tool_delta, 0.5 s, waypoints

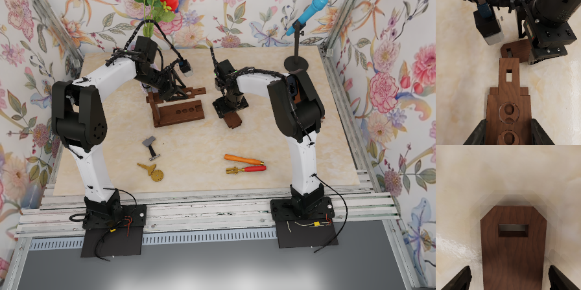R 29 804 585, -13 97 22, 89 1 45, 75. L -133 694 593, 67 73 15, 20 2 -98, 46. Camera 829, -1 88 47, 100 1 0

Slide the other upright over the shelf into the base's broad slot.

R495502505500500500501 L500500500500500500490
